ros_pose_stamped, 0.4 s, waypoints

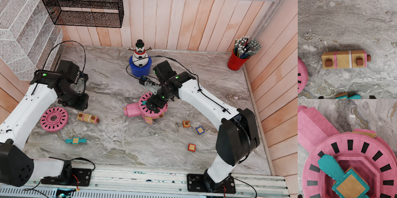R 322 -51 133, 20 35 -91, 87 -50 0, 91. L 268 262 156, 20 -4 -98, -22 -98 -1, 43. Camera -91 -30 853, 50 1 -86, 4 -100 2
right_pose: {position: {x: 0.3218, y: -0.0514, z: 0.1329}, orientation: {x: -0.846, y: -0.491, z: -0.180, w: 0.103}}
right_gripper: {position: 0.0905}
left_pose: {position: {x: 0.2680, y: 0.2622, z: 0.1560}, orientation: {x: 0.989, y: -0.109, z: 0.103, w: 0.008}}
left_gripper: {position: 0.0433}

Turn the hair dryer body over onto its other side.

right_pose: {position: {x: 0.3273, y: -0.0457, z: 0.1141}, orientation: {x: -0.848, y: -0.490, z: -0.175, w: 0.103}}
right_gripper: {position: 0.0908}
left_pose: {position: {x: 0.2683, y: 0.2624, z: 0.1560}, orientation: {x: 0.989, y: -0.110, z: 0.103, w: 0.008}}
left_gripper: {position: 0.0428}
